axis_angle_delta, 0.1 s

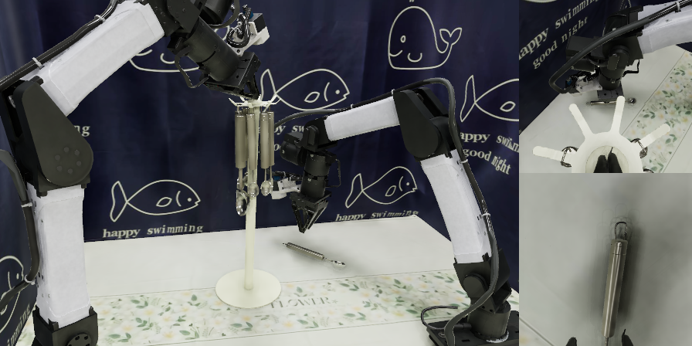R 358 -131 85, 6 12 -99, 69 -72 -5, 26. L 242 24 429, 47 -65 -60, -81 -58 0, 0. Camera -523 178 550, 92 -20 -33, -21 -98 1

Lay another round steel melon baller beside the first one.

right position: -0.8 0.1 6.3; rotation: 0.84 -0.39 0.37 16.1; gripper: 2.5
left position: 0.1 -0.1 -0.3; rotation: 0.73 0.69 0.00 1.2
